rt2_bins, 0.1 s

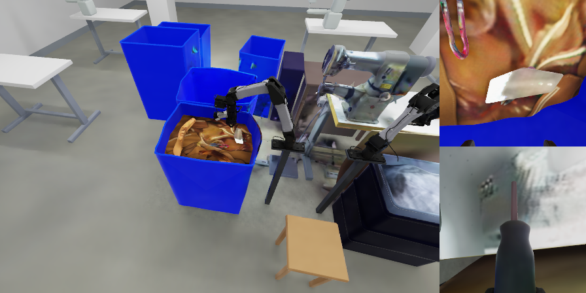R 277 -530 85, 50 11 -86, -13 -97 -20, 28. L 78 613 70, 20 -1 -98, 97 13 20, 51. Camera -918 494 951, 65 13 -74, 19 -98 -1

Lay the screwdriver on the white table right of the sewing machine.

0 134 117 127 122 124 131 191 124 139 124 130 132 130 110
